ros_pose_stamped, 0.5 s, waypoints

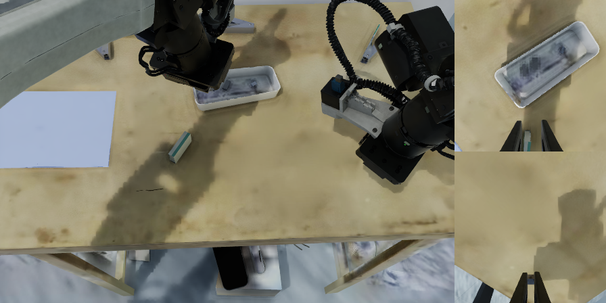R 298 -208 67, 17 5 -98, 75 -65 10, 7. L 420 39 85, 24 -16 -96, -40 -91 5, 20. Camera 57 5 555, 45 0 -89, 0 -100 1
right_pose: {position: {x: 0.2982, y: -0.2081, z: 0.0674}, orientation: {x: 0.904, y: 0.419, z: 0.088, w: 0.014}}
right_gripper: {position: 0.0074}
left_pose: {position: {x: 0.4195, y: 0.0393, z: 0.0847}, orientation: {x: 0.969, y: -0.199, z: 0.133, w: 0.054}}
left_gripper: {position: 0.0203}

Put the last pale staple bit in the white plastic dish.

right_pose: {position: {x: 0.4278, y: -0.0818, z: 0.1024}, orientation: {x: 0.894, y: 0.407, z: 0.186, w: -0.008}}
right_gripper: {position: 0.0009}
left_pose: {position: {x: 0.3426, y: 0.0982, z: 0.0786}, orientation: {x: 0.971, y: -0.232, z: 0.054, w: 0.020}}
left_gripper: {position: 0.0207}
